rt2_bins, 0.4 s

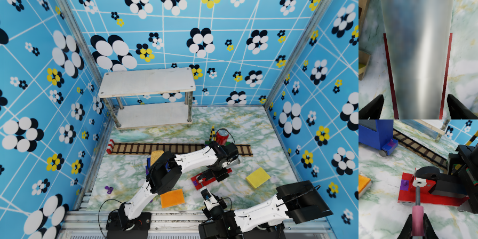R 105 -63 70, 86 26 -44, 41 -86 29, 15. L 223 -127 45, 7 -15 -99, -90 -44 0, 88. Camera -115 62 894, 64 1 -77, 0 -100 -1

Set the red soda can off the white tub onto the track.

0 128 128 128 128 128 128 231 128 128 129 128 128 128 17
